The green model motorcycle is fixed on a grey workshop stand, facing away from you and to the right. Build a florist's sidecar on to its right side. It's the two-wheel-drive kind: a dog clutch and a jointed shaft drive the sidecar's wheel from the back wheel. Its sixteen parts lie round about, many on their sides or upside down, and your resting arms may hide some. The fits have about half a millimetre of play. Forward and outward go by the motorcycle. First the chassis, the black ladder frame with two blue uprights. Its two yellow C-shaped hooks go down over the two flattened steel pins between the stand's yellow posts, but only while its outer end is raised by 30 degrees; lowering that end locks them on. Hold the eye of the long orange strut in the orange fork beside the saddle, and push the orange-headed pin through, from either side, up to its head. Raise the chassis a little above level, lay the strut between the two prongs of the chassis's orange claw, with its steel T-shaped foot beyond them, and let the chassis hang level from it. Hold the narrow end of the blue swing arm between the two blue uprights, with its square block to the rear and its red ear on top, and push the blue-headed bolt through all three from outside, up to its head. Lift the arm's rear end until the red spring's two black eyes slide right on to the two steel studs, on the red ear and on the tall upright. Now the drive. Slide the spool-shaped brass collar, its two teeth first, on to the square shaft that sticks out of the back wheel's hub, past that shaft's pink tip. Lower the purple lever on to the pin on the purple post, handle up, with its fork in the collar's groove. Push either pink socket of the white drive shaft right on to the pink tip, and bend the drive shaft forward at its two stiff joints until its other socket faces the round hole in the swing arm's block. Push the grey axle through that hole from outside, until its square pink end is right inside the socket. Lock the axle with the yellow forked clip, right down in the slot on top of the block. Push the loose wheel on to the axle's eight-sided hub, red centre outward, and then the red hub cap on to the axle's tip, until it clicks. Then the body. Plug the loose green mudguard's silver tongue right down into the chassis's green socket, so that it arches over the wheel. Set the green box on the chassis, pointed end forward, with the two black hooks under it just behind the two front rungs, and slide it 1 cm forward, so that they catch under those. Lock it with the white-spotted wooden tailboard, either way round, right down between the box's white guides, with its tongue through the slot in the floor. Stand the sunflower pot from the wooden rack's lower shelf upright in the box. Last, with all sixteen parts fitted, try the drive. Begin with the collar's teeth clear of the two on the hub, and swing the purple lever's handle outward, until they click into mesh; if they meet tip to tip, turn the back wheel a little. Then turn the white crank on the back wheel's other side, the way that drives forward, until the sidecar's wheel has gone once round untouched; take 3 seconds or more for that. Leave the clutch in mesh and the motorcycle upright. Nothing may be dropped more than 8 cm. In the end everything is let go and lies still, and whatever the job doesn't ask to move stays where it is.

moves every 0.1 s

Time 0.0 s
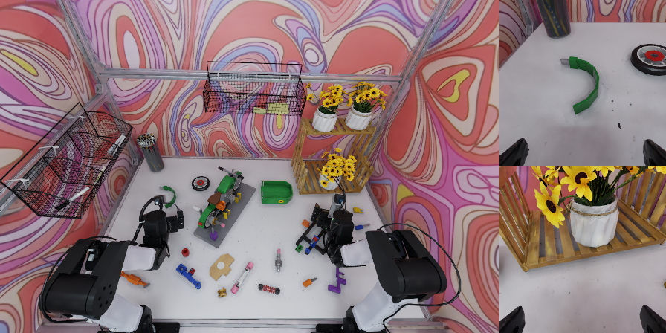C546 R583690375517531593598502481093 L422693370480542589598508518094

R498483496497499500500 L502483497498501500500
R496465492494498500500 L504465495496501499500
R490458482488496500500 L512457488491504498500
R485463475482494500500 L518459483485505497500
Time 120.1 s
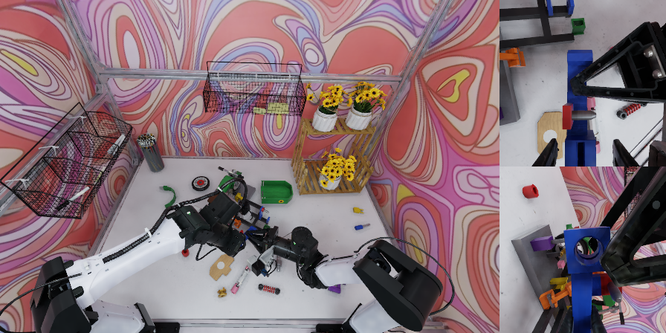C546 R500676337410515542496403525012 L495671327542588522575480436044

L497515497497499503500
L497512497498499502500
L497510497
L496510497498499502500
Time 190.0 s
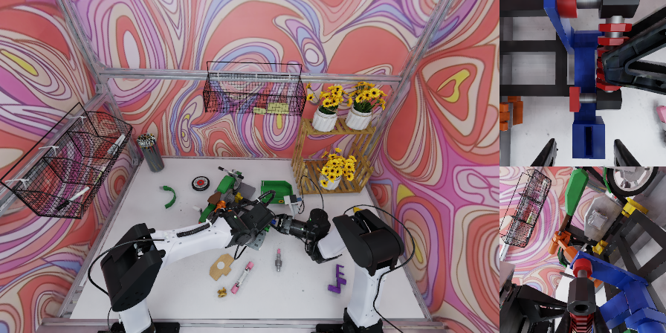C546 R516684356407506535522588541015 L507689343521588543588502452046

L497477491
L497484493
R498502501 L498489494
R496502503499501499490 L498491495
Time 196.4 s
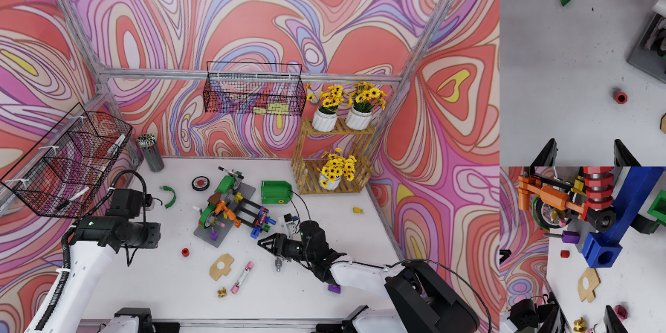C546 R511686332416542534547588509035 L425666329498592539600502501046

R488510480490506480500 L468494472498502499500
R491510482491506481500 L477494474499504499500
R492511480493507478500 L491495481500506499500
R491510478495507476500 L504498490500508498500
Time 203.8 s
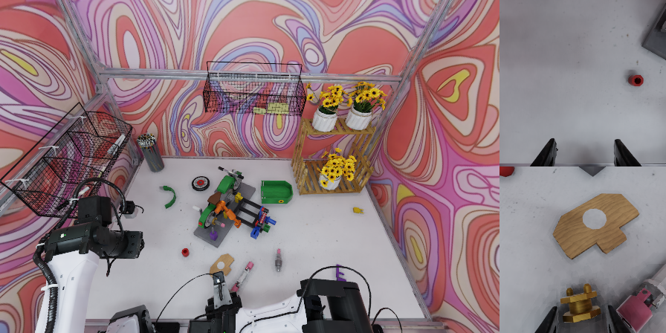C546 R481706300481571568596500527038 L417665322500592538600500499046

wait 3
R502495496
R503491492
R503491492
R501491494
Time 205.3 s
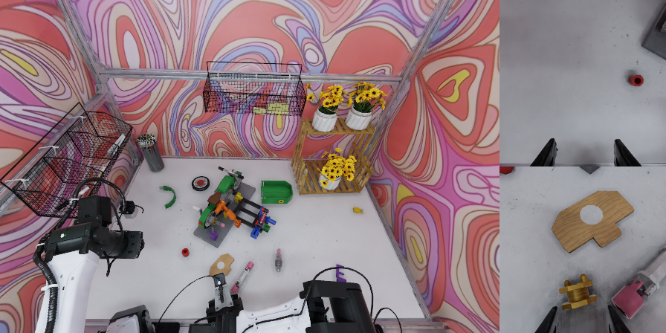C546 R482705298482571568596499527038 L417665322500592538600500499046

R498496500
hold
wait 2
R499500501501495500500
R498500503500491499500
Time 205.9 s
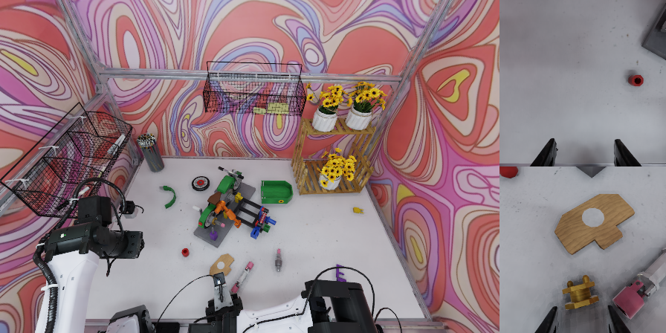C546 R481704298480571568596500528038 L417665322500592538600500499046

R498500503500486499500
R499503504500484498500
R497505504499482498500
R495505505499482498500
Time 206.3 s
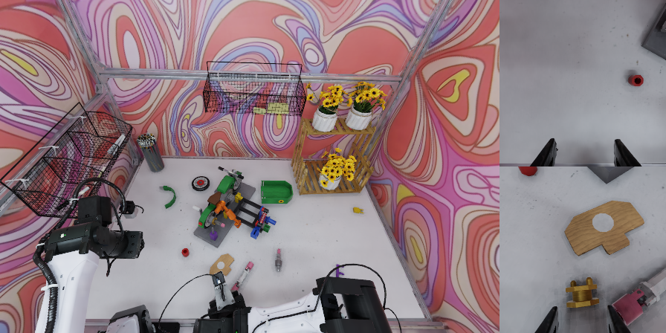C546 R481703298471571565591499541038 L417665322500592538600500499046

R492506505499486499500
R490507505499490500500
R491508503499493501500
R496512505499496500500
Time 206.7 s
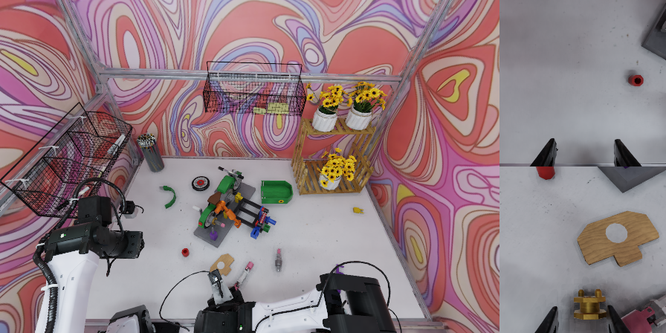C546 R479702300465570562587501549038 L417665322500592538600500499046

R500516506499497498500
R501518507499498497500
R503519506498499497500
R504519504498499496500
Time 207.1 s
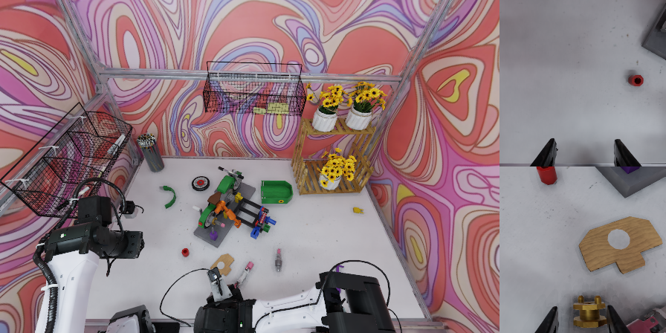C546 R478702301464570562587502549038 L417665322500592538600500499046

R504519502498499496500
R504518502499498496500
R504518502499498496500
R504518502499499496500
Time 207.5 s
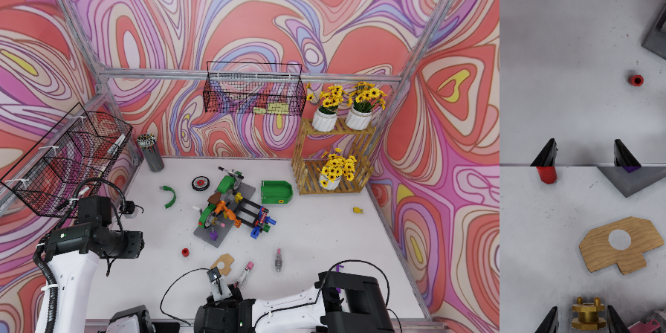C546 R478703301464570562587501549038 L417665322500592538600500499046

R505517501499499496500
R503511500
R501503500
R498498501
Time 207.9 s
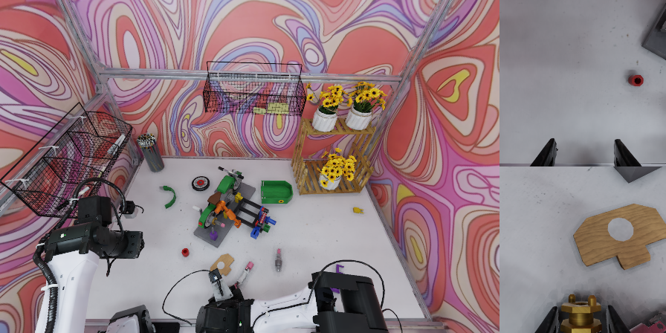C546 R479707301466572560586499550038 L417665322500592538600500499046

R499498501
hold
R500499500500500501462
R500499500500500500462
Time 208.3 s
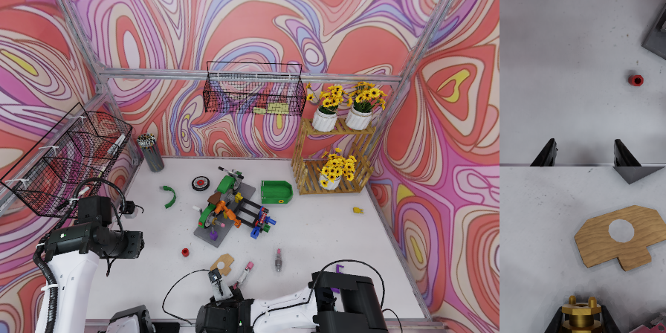C546 R479707301465572560586499550028 L417665322500592538600500499046

R500499500500500500473
R501499500500500500473
R501499500500500500473
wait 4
R501489500
R501479500
R503473510503498497490
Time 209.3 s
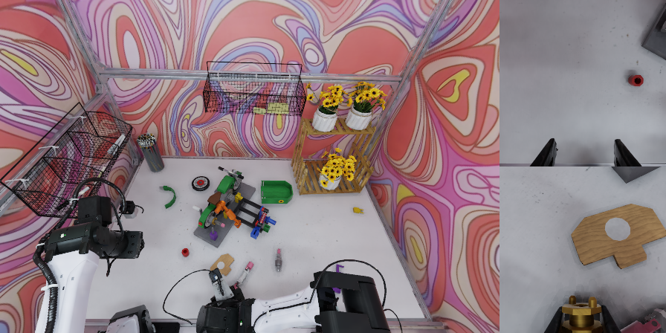C546 R480706301467573560586497551028 L417665322500592538600500499046

R501469520506495496490
R500471531511491493490
R500474536514488490490
R499477538517485488490
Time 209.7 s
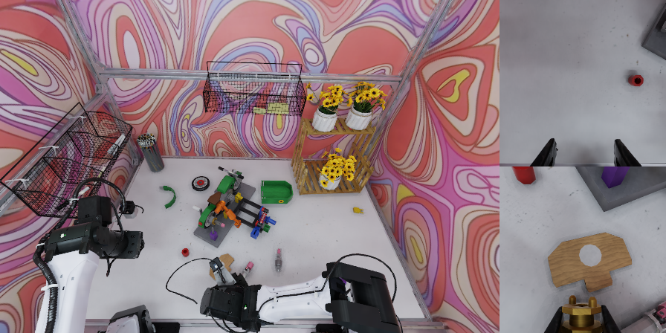C546 R483701311469571563582485556028 L417665322500592538600500499046

R499479539518484488490
R499480541520483487490
R499480542520483487490
R496478542521483488490
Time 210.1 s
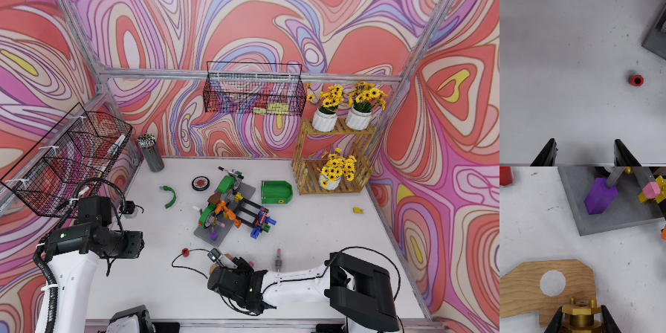C546 R486700322471567568570467563028 L417665322500592538600500499046

R495477542521483489490
R493477541521483489490
R492478541520483489490
R488479533518484491490
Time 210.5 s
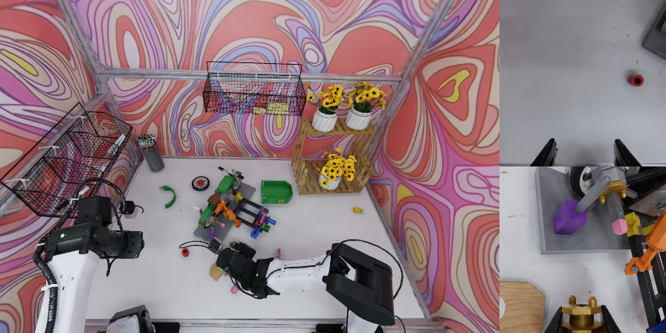C546 R488696337470559575552444565028 L417665322500592538600500499046

R486483526515484493490
R486488518512487495490
R487493514510489496490
R488495512508491497490
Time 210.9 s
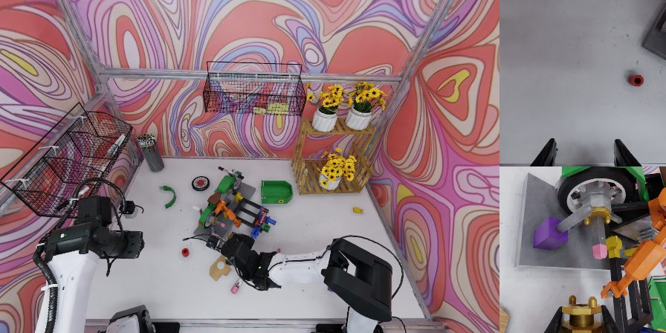C546 R487693343466554577539433564028 L417665322500592538600500499046

R489496513507493498490
R490496512506494499490
R490496511505494499490
R489496511504496501490
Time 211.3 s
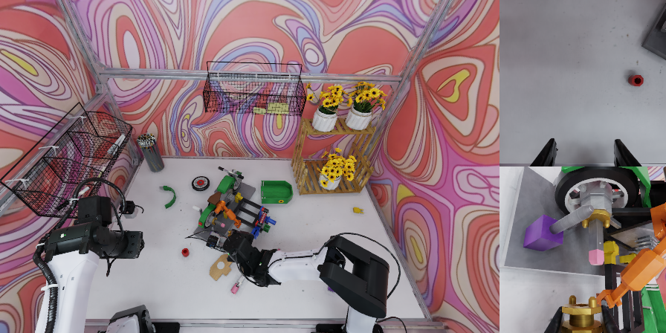C546 R487694346465552578532429562028 L417665322500592538600500499046

R489495512502497502490
R488495512502498503490
R485491512502499505490
R483489512502499506490
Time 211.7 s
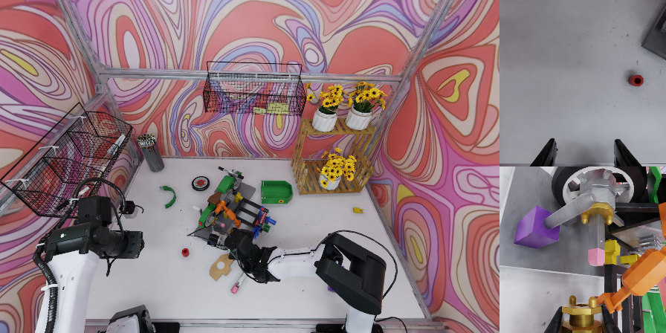C546 R488695348466553577530428563028 L417665322500592538600500499046

R481488512502499506490
R483489511502499506490
R485490509502499505490
R487491506502499505490
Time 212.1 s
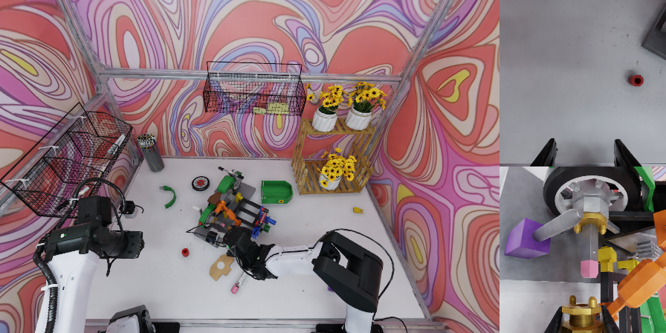C546 R486694350465553578530428562028 L417665322500592538600500499046

R487491505502499505490
R487491505502499505490
R487491505502500505490
R489491504501500505490
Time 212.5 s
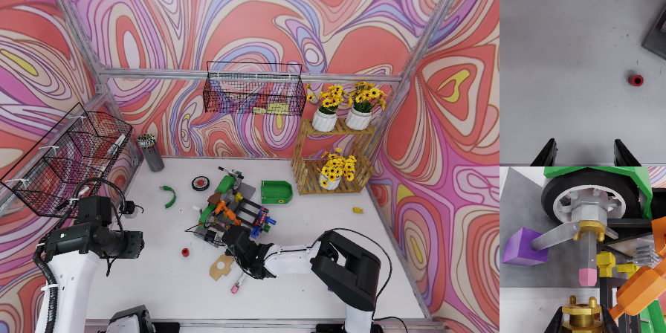C546 R485694351464552578531428562028 L417665322500592538600500499046

R493493502501500504490
R496496500
R498499500
hold
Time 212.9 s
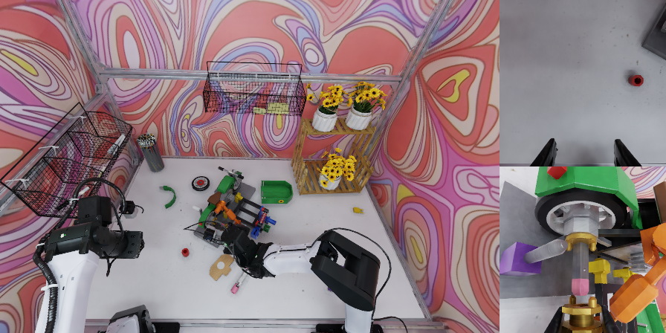C546 R483692352463550578533428561028 L417665322500592538600500499046

hold
hold
hold
hold
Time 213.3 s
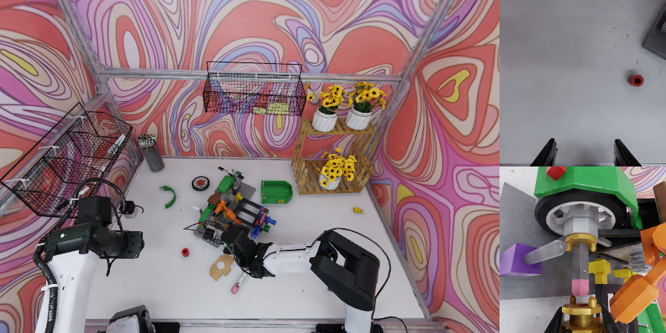C546 R483692352463550578533428561028 L417665322500592538600500499046

R498501501501500499490
R496501502503501498490
R497501502503501498490
R500499501503501498490
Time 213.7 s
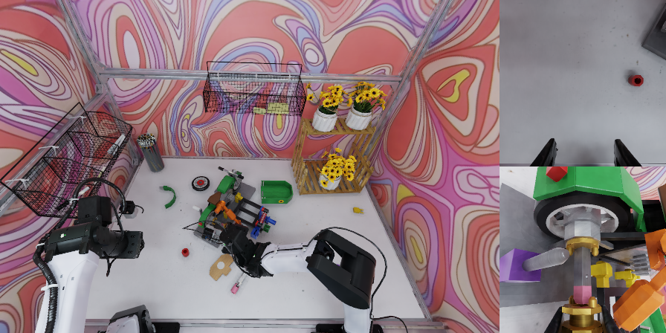C546 R482693353463550579534428561028 L417665322500592538600500499046

R501498500503500498490
R501497499
R501498499
R501499498
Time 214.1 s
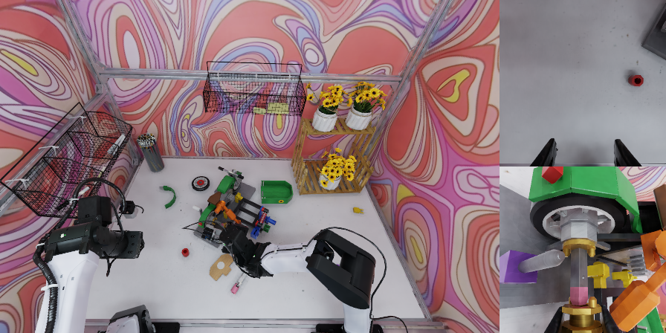C546 R482692353464548580534427560028 L417665322500592538600500499046

R501500498
R501500498
hold
hold
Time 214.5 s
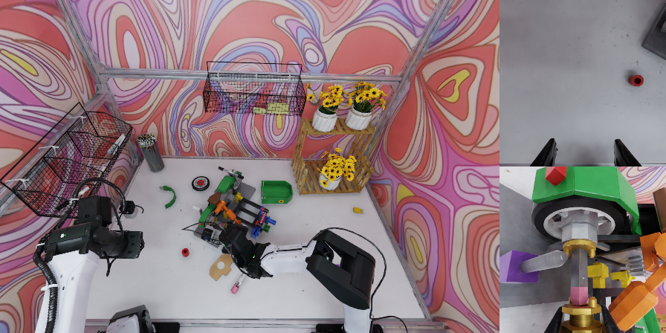C546 R482692353464548580532426559028 L417665322500592538600500499046

hold
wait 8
R499498499
R499498499
R499498499
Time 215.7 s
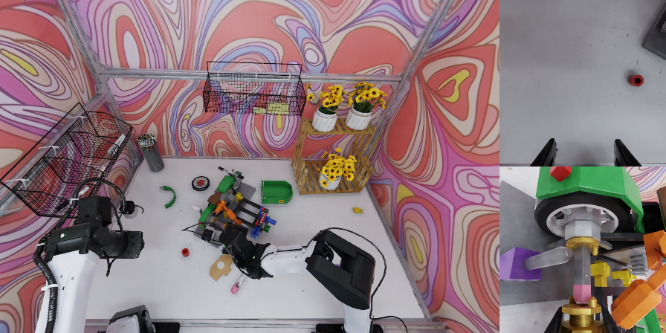C546 R482693353464548580532426559028 L417665322500592538600500499046

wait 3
R499499501
hold
R498499501
R498498501
R497498502
R497498502
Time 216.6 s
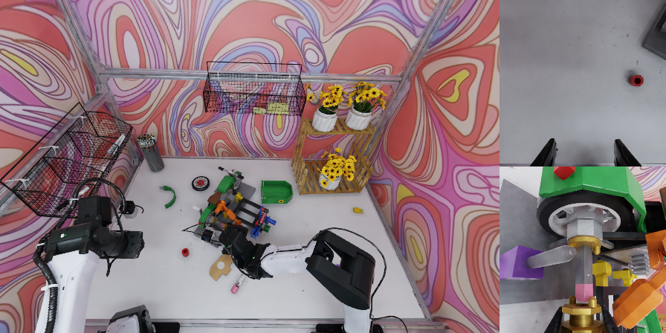C546 R483693352464549580531426559028 L417665322500592538600500499046

R496497502
R495497503
R495497503
R495497503
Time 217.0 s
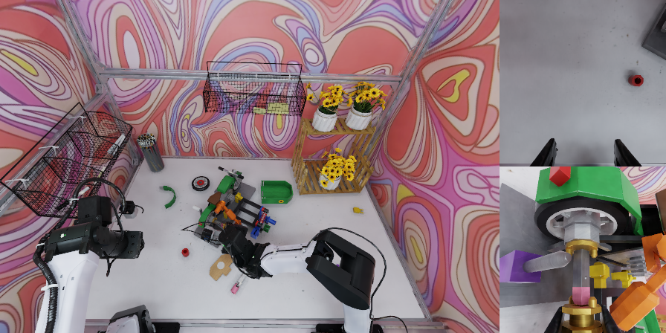C546 R482692353464548580532426559028 L417665322500592538600500499046

R496500503
R495501503
R495501503
R495501503
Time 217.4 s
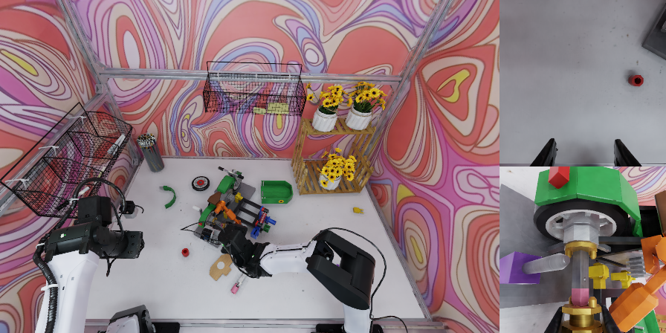C546 R482692353464549580532426559028 L417665322500592538600500499046

R495501503
R496501503
R496501503
R496501503
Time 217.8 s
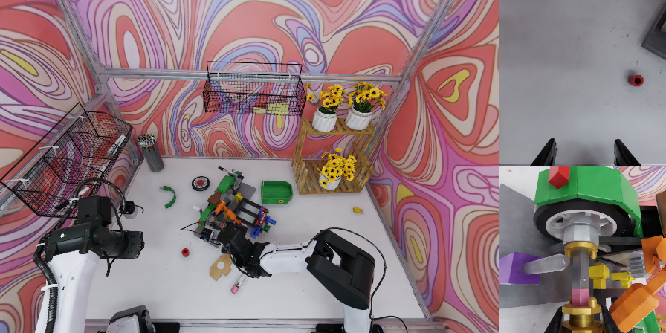C546 R482692353465549580531426559028 L417665322500592538600500499046

R496501502
R497500502
R498500501
hold
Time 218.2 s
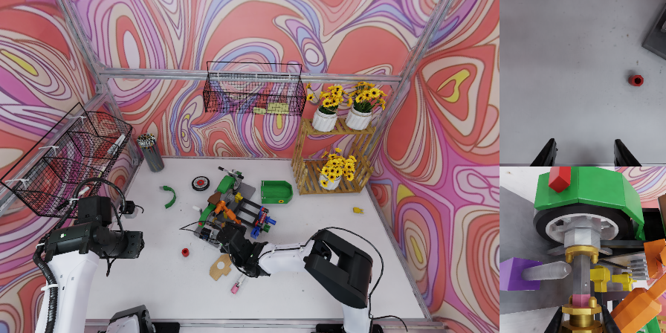C546 R481692353464549580532426559028 L417665322500592538600500499046

hold
hold
hold
R498499502501501500490
R496499504502501499490
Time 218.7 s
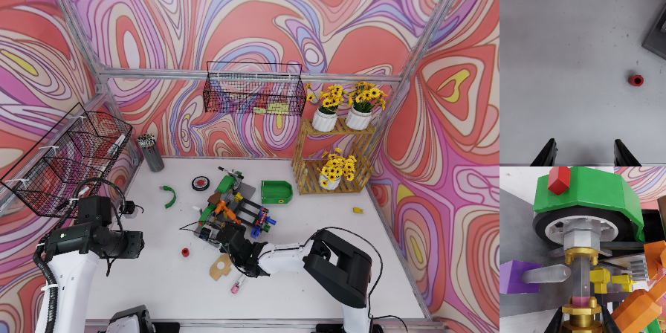C546 R480692354464548580532426559028 L417665322500592538600500499046

R494499505503501498490
R494499505504501497490
R494500505504501497490
R494500504504501496490
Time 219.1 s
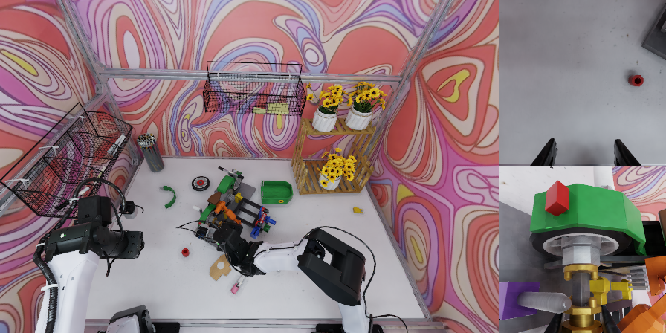C546 R477692355465546581533425557028 L417665322500592538600500499046

R497500503503501496490
R498501502502500497490
R499501501501500497490
R498501501
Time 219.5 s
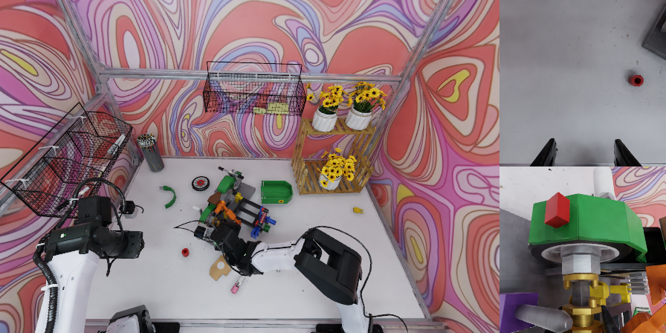C546 R476692356465546582533424556028 L417665322500592538600500499046

R498500502
R499501501501500497490
R501500500501500497490
R501500500501500497490
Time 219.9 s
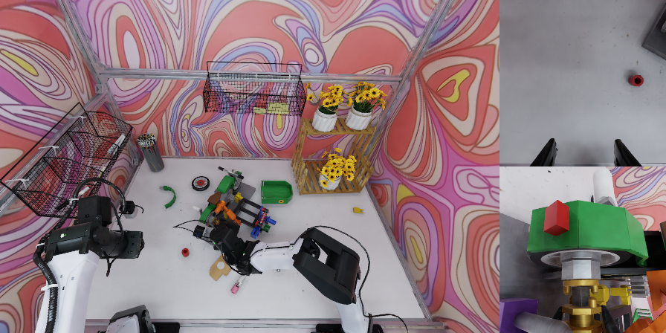C546 R475692356465545582533424556028 L417665322500592538600500499046

R502501500501500497490
R502500500501500497490
R502501499
R502501500500500498514
R502501500500500498507
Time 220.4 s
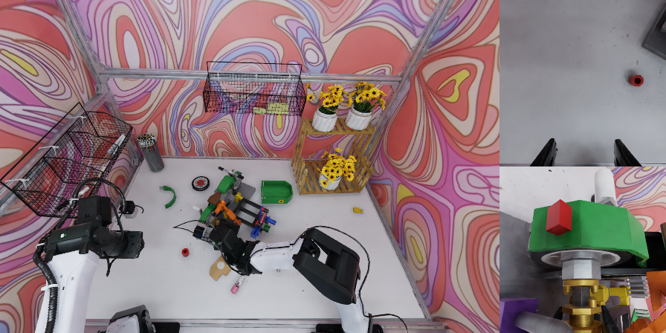C546 R475692357466545582532423555033 L417665322500592538600500499046

R502501500500500499506
R502503498
R503504498
R503504498
R503504498
R503504498
R503504498
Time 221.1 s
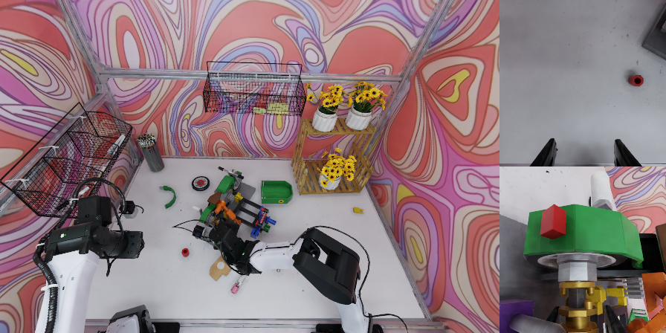C546 R475692357466545583532423555035 L417665322500592538600500499046

R502503498
R501502499
hold
hold
R504498495499501499500
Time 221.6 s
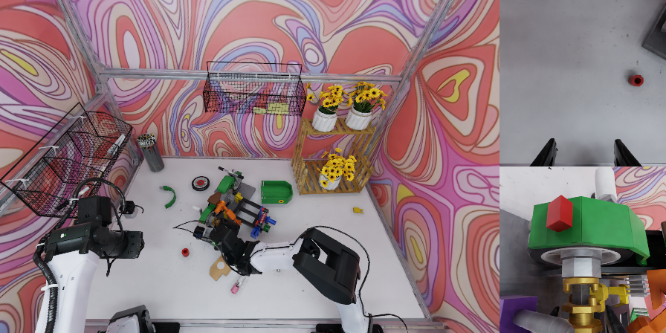C546 R476693356466545583531423555035 L417665322500592538600500499046

R508497490
R512491478
R514483469499501500500
R519476468496501499500
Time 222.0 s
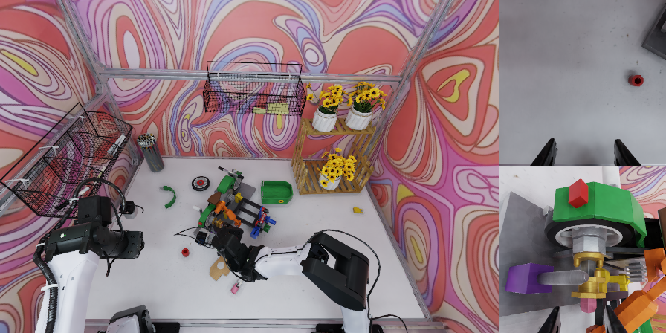C546 R479691349466547581528423557035 L417665322500592538600500499046

R525473473493502498500
R537480481489505496500
R544492482486506493500
R547505480483506490500
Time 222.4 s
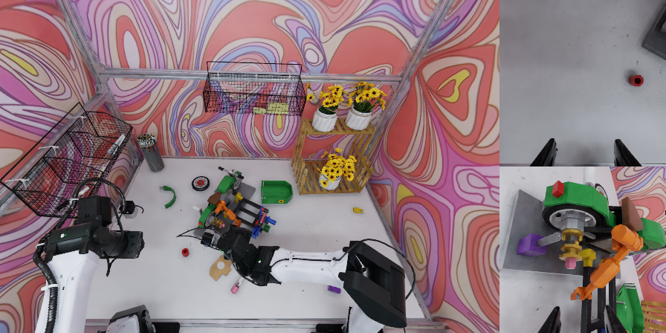C546 R487681342468553578529427562035 L417665322500592538600500499046

R549512479481506488500
R551514478480506488500
R552512479480506488500
R553512478480506488500
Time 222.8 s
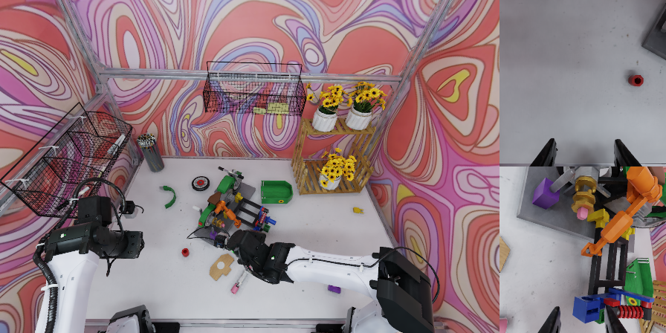C546 R500682336477568569525435572035 L417665322500592538600500499046

R552513477480505488500
R552513477481505489500
R552513476480505489500
R552513475480505488500
